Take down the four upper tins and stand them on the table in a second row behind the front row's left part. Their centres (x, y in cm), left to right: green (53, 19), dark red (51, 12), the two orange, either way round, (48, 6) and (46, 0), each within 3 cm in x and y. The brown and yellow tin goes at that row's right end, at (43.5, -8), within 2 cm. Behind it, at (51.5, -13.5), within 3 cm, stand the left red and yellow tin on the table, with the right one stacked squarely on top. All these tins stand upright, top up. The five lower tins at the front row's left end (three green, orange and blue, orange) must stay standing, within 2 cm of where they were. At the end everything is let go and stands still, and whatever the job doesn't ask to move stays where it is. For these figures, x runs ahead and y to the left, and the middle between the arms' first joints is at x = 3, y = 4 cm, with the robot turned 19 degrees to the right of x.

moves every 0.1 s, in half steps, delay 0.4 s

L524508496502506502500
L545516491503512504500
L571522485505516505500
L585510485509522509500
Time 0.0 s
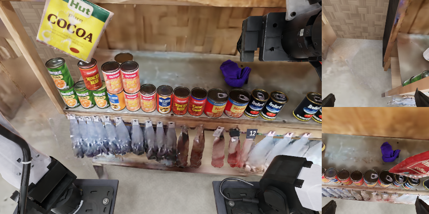C547 R548546330503556583600495499092 L379545354501555584600498500092

L577500490514522510500
L578504492513522508500
L584512491513524506500
L593516487513526504500
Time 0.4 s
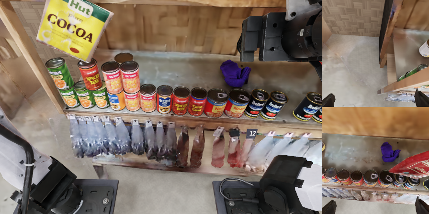C547 R548546330503556583600495499092 L383551353504557582600495499092

L572504493513520506500
L572504493515520506500
L579510490515522504500
L591518486515524504500
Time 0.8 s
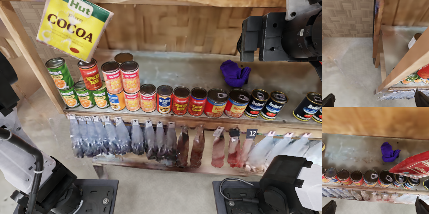C547 R548546330503556583600495499092 L396555349511554583599495489092

L571508491513522504500
L571508491513522504500
L577514490512522502500
L591520486512524500500
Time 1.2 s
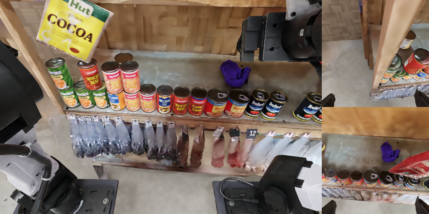C547 R548546330503556583600495499092 L407559347518552584598496481092

L571508491512520502500
L569510491510520502500
L577516488510520500500
L589522486510522498500
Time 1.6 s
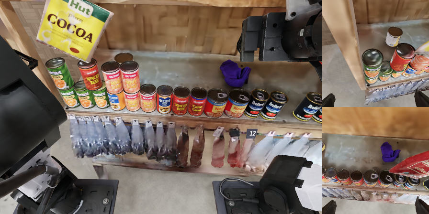C547 R548546330503556583600495499092 L418564344526550583596497473092

L567512489510518498500
L567512489508516497500
L573518491508518497500
L587524486507520495500
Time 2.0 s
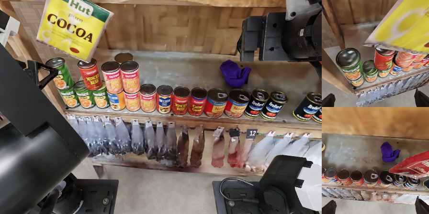C547 R548546330503556583600495499092 L428567342532548582594497465092

L565516490503512493500
L563520490499510492500
L567526491497512494500
L569530487495512495500
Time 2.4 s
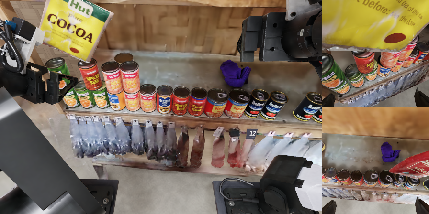C547 R548546330503556583600495499092 L442571340541545579589501454092

L569530489493510495500
L572532493493510495500
L550526494491502495500
L544528497489500496500
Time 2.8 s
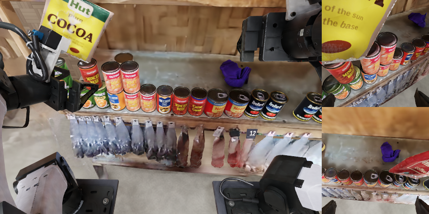C547 R548546330503556583600495499092 L454573339549542576583504444092

L549526502492502499500
L565532504490506500500
L566538508488506502500
L536534511488496502500
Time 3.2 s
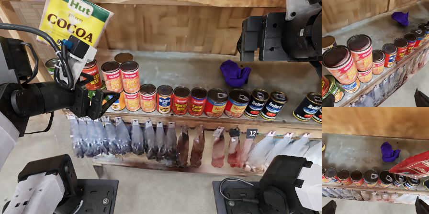C547 R548546330503556583600495499092 L466577337558541570576503436092

L535526517488496504500
L550506524497502505500
L567498526499510504500
L571500527499510504500
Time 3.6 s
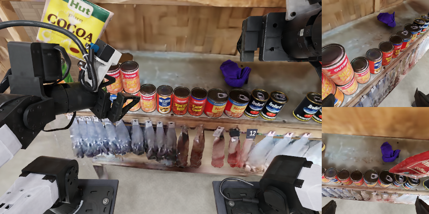C547 R548546330503556583600495499092 L479580337565542563569501427092

L574490531503510504500
L578488532503512504500
L557486528504508501500
L559486527504508501500
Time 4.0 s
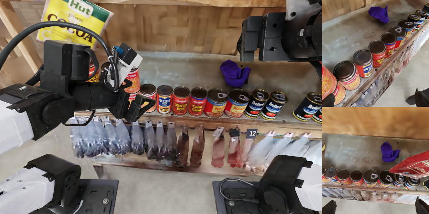C547 R548546330503556583600495499092 L489584339568547556564499423092

L569484528504512501500
L584484533504516501500
L565484528506512501500
L567486526506514501500
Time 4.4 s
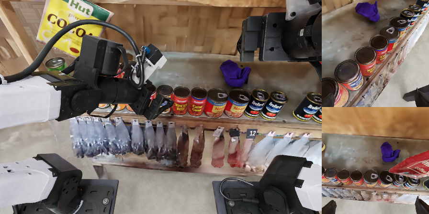C547 R548546330503556583600495499092 L501588342571551548557498418092

L575486527506516501500
L588488531507520503500
L570486523506516501500
L572486523508518501500
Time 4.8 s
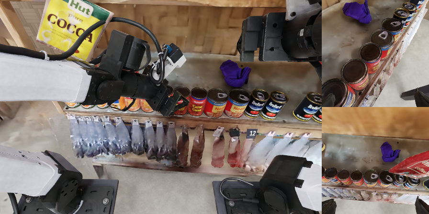C547 R548546330503556583600495499092 L512590345573554541550497414092

L581488524507522503500
L593492526507526503500
L573492517506522501500
L573496515505522503500
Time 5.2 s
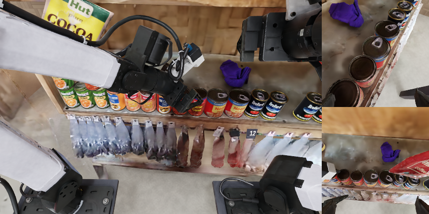C547 R548546330503556583600495499092 L522592349574558534544497410092

L579502514503526506500
L588504519503528506500
L567500512505522503500
L558496509505520503500
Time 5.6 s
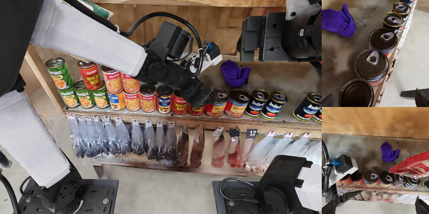C547 R548546330503556583600495499092 L534595353575560528536498407092

L554494506505520503500
L554496508505520503500
L547500505504518501500
L541496504506516499500
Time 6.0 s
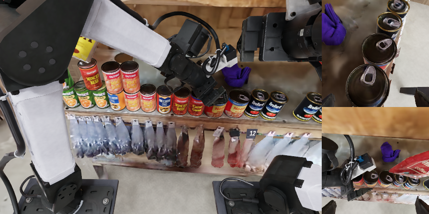C547 R548546330503556583600495499092 L544599355573565519527497404092

L535494503504514499500
L533492501504514501500
L533492501504514501500
L535494501504514501500
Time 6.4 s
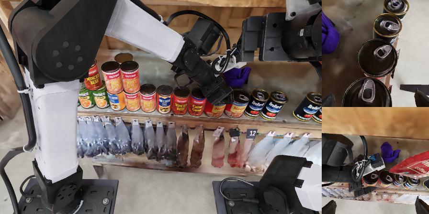C547 R548546330503556583600495499092 L549601357572568514521498402092

L533496501504514501500
L529494502504512499500
L522492501506510497500
L520488499505508495500
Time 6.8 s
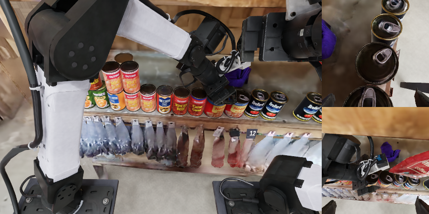C547 R548546330503556583600495499092 L552602357570570511518498402092

L518488497503508495500
L518488497503508495500
L518488497503508495500
L514490498504506497500
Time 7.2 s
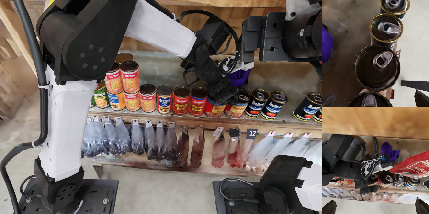C547 R548546330503556583600495499092 L554603358569572510515499401092

L510494496
L504498499
hold
hold
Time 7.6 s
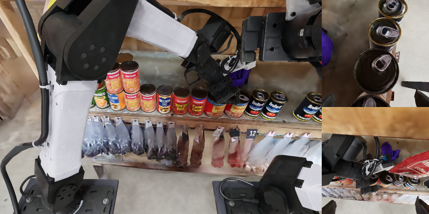C547 R548546330503556583600495499092 L555602358570571509513500401092

hold
hold
hold
L512510500499504504500
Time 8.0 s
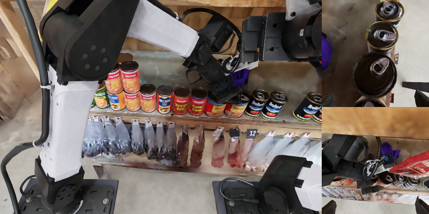C547 R548546330503556583600495499092 L556601357570571508512500401092

L525520502497508509500
L535528503498512512500
L535530501500514514500
L524518500503510508500
L519516503505506503500
L513516504
L513522504
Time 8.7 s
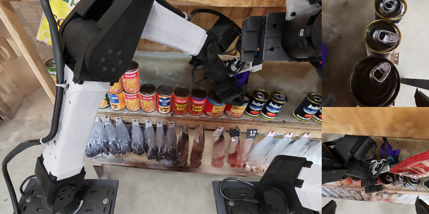C547 R548546330503556583600495499092 L560605358566575503508498400092

L508518501
L509516503
L509510505
L509514507
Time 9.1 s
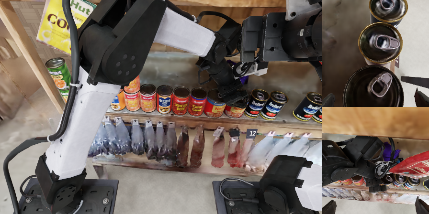C547 R548546330503556583600495499092 L563608358565576501504498400092

L509518507
L509518507
L507512505
L505504505
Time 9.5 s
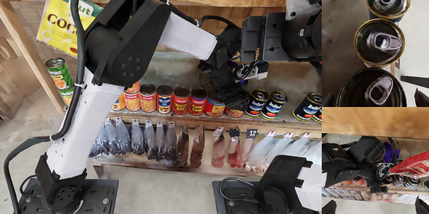C547 R548546330503556583600495499092 L564610357564577500503498400092

L505500505
L503500506
L503500506
L501502504
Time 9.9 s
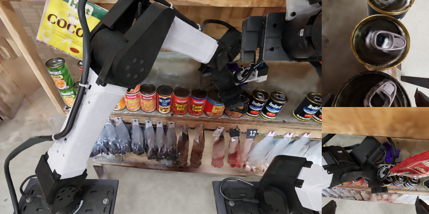C547 R548546330503556583600495499092 L565613358564577500503498400092

hold
hold
hold
hold
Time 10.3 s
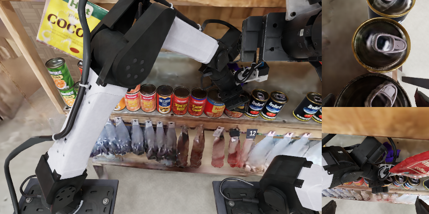C547 R548546330503556583600495499092 L565613358564577501503499400092

hold
hold
L505468503505500495465
L511432508510500488465
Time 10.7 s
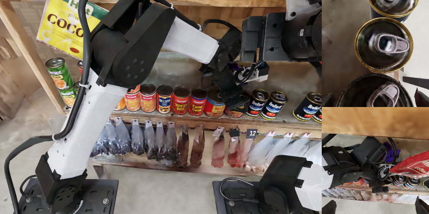C547 R548546330503556583600495499092 L565613358564577502504500400092

L511418508510500488483
L511402508512502486489
L502410512510498486489
L494416515508494487489
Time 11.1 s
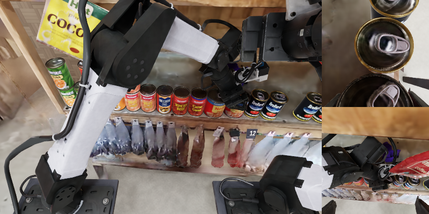C547 R548546330503556583600495499092 L565613358564577502504500400074

L493412521507490483490
L494410525509486480490
L492412530509482478490
L487416534507480479490
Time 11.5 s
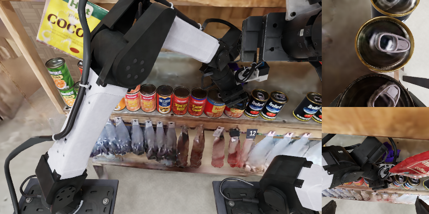C547 R548546330503556583600495499092 L565612358563578503505500400069

L483416545507474479490
L480416552507468479490
L479414560507460479490
L478414564507454479490
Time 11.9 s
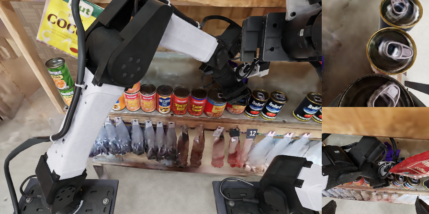C547 R548546330503556583600495499092 L566609361566574508511501401069

L487432559504450487490
L494450552501448494490
L495448545500446498490
L498444541500446500490
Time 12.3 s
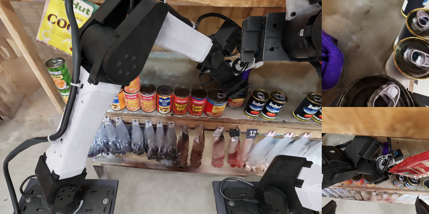C547 R548546330503556583600495499092 L565607367569570518523501403069

L503454532500454498490
L500468528502460498490
L492484538500468500490
L487490549500476502490
